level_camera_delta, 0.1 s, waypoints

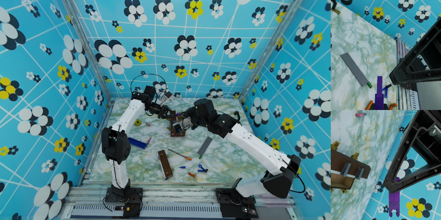R 89 576 443, -51 58 63, -38 -82 44, 22. L 44 594 460, 93 34 -18, 5 -58 -81, 7. Camera 883, -1 77 64, 100 1 0

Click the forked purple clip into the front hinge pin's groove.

R501494497501500501501 L499503502501500502493
